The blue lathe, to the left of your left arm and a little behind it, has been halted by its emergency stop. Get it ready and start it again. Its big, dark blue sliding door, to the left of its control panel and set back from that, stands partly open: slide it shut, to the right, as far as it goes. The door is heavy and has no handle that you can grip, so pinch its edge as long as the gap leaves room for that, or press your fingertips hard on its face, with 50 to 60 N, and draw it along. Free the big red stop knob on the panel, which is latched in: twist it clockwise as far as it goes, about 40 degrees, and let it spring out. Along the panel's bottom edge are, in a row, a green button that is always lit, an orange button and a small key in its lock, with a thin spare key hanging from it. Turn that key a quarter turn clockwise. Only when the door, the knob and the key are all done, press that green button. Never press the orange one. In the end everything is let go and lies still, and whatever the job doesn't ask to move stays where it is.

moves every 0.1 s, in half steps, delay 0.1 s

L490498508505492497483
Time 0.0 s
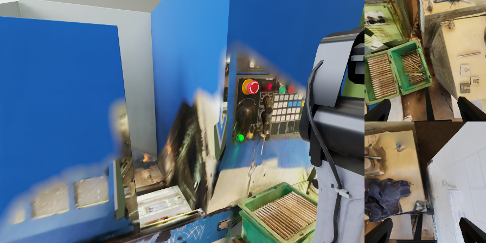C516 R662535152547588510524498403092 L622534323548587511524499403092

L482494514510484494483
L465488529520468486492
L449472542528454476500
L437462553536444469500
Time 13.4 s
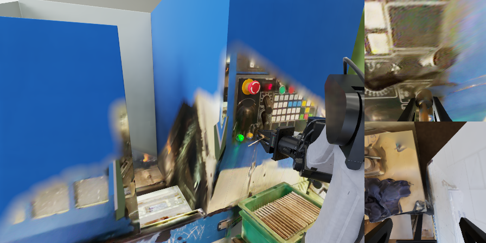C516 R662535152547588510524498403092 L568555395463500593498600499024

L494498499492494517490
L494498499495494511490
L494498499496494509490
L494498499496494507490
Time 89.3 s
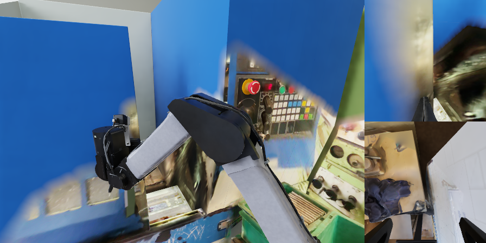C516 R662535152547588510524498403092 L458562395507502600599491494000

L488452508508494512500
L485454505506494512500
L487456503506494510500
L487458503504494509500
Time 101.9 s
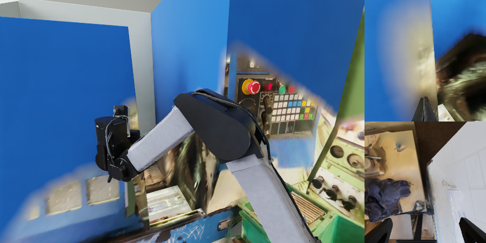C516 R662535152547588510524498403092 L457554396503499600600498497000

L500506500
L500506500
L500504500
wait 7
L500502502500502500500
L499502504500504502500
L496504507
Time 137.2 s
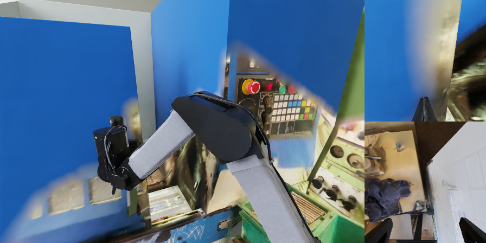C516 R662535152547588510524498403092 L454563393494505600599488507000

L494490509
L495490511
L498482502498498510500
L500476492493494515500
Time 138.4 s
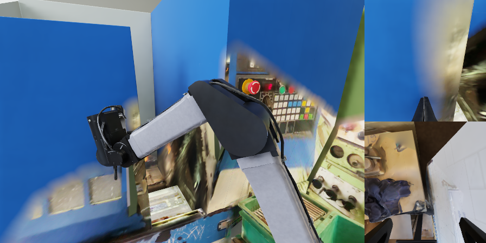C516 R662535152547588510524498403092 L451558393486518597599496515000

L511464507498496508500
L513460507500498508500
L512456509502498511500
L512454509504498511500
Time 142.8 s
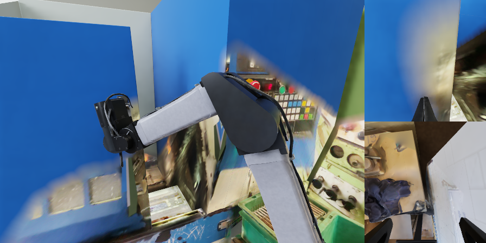C516 R662535152547588510524498403092 L453552396485519597599500516000

L507512514496500491500
L530534540494506488500
L551554565491512486500
L572572588489516483500
L593592612486522480500
L614610631483528478500
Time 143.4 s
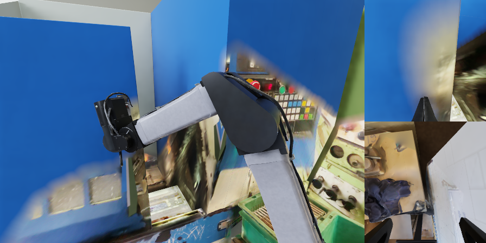C516 R662535152547588510524498403092 L453552396484518597599500516000

L634628650481532477500
L650638659479536475500
L666650671477540474500
L673648675478542472500
L677648676478546472500
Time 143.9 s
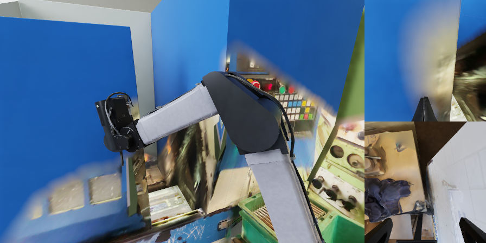C516 R662535152547588510524498403092 L453552396484519597599500517000

L500500500500500500500
L500500500500500500500
L492500492
hold
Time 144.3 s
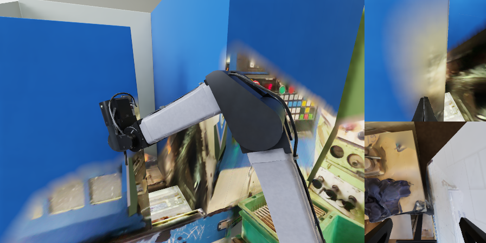C516 R662535152547588510524498403092 L456553397485519597599500515000

hold
L503506507499500496500
L507512516499498494500
L545540555494510488500
L579570592491520484500
L630602630486534480500
L679632668483548476500
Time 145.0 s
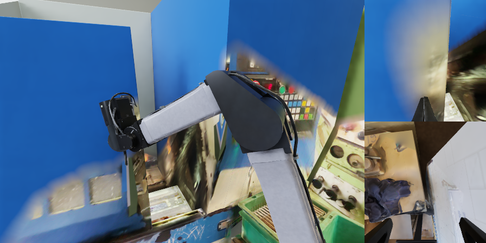C516 R662535152547588510524498403092 L456552397485519597599499516000

L698642676481552475500
L714652686480554473500
L500500500500500500500
L500500500500500500500
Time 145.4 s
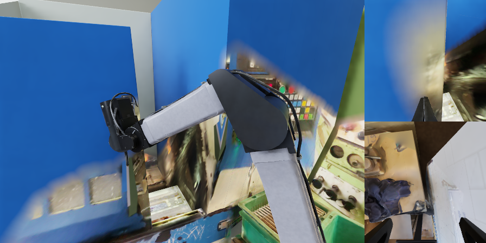C516 R662535152547588510524498403092 L458552398486519597599499514000

L479500485
L482500488
L486500491
L493508496
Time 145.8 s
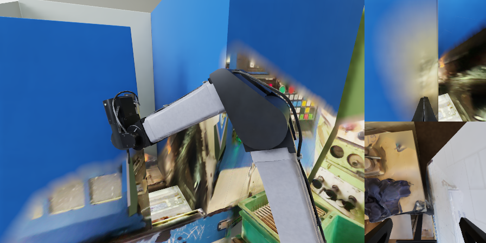C516 R662535152547588510524498403092 L458551398486518597599500514000

L497510497
L496512499
L491514484497498495500
L486518470495494493500
L477520476496494491500
L474524488494494490500
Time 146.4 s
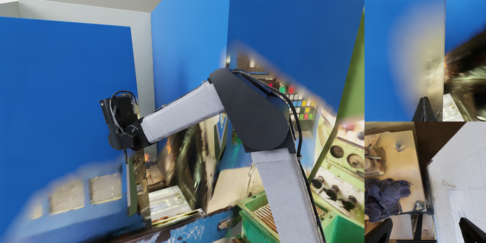C516 R662535152547588510524498403092 L456551396484518597599500516000

L486522499496496491500
L491524504495498493500
L495536503494498490500
L495536503494498490500
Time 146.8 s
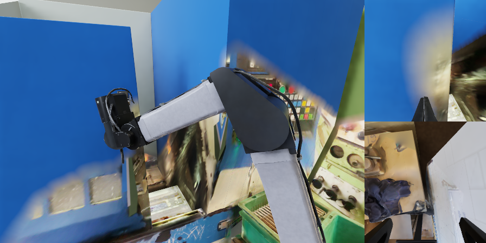C516 R662535152547588510524498403092 L454549395483518597598501518000

L496536501494498490500
L495536503494498490500
L496534501494498490500
L498526502495498493500
L500514500
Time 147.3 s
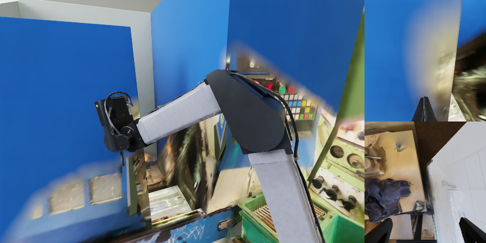C516 R662535152547588510524498403092 L453552395483520596598498518000

L500502500
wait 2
L499500504502502500500
L498500510502502502500
L500504516
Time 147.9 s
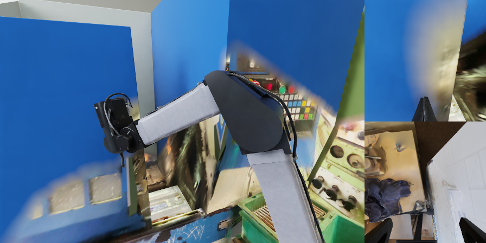C516 R662535152547588510524498403092 L453554395482521596598497519000

L503506521
L529528554498508500500
L558552589495516495500
L589580621492524492500
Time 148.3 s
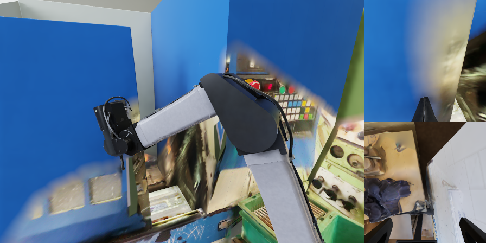C516 R662535152547588510524498403092 L452556395482523596598496519000

L619610654486530489500
L637622665485534486500
L654634679483536484500
L656634679483536484500
L658636680484538482500
L660636680482538480500
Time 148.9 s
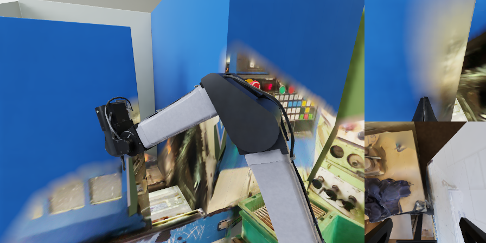C516 R662535152547588510524498403092 L452556395480522596598498521000

L662634681482540480500
L664634681483540478500
L668634682483542478500
L670634682485544478500
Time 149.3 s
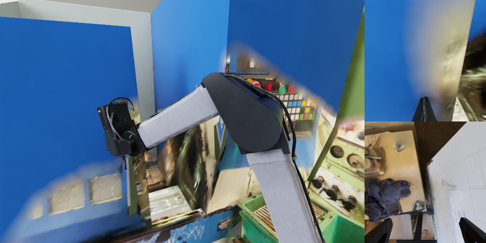C516 R662535152547588510524498403092 L452556395478522595597499522000

L674632683485544476500
L675632684485546476500
L677632684483546474500
L500500500500500500500
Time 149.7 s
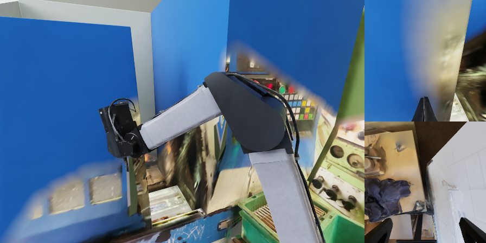C516 R662535152547588510524498403092 L453558394478524595597497524000

L500500500500500500500
L484492488
L486494491
L493492486505500505500
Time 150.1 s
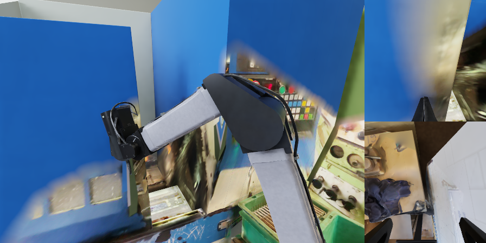C516 R662535152547588510524498403092 L455561395480526594597495522000

L499490477510502509500
L503490476516504510500
L512488476520506511500
L510478490522508513500
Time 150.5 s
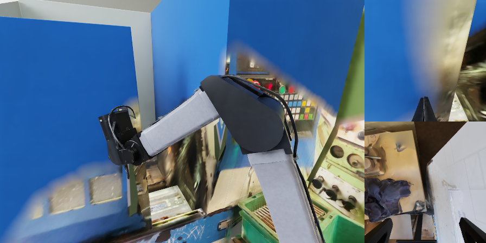C516 R662535152547588510524498403092 L453562392478523595597496524000

L510470502524508514500
L506470510524508514500
L506484512521506509500
L508496508514506503500
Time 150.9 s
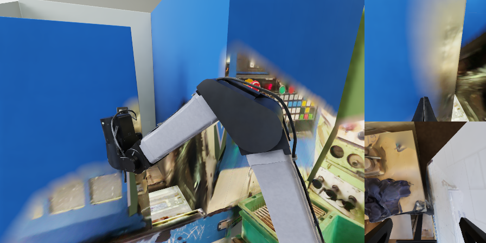C516 R662535152547588510524498403092 L453559392477513596597499523000

L512498503510506502500
L513496499507506504500
L513498499505506503500
L515502499504506501500
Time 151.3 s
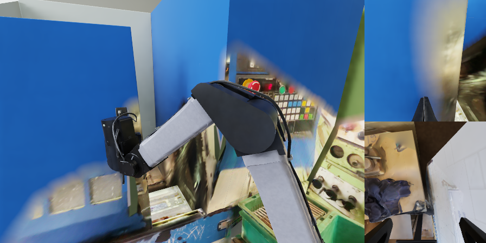C516 R662535152547588510524498403092 L452558393477509597597499523000

L515506499502506500500
L510504500
L506500499
hold
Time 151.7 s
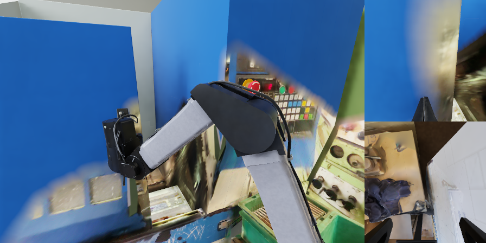C516 R662535152547588510524498403092 L453559393479508597598498521000

hold
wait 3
L496502507
L494502515498500498500
L495504521
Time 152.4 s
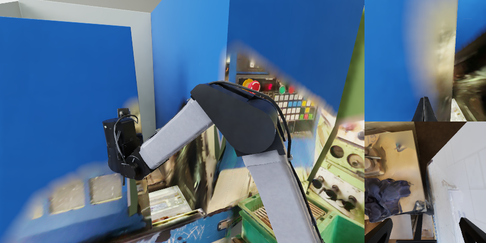C516 R662535152547588510524498403092 L454559393480508598598499520000

L497500524
L519498553498506500500
L541500583498512500500
L561506602498516500500
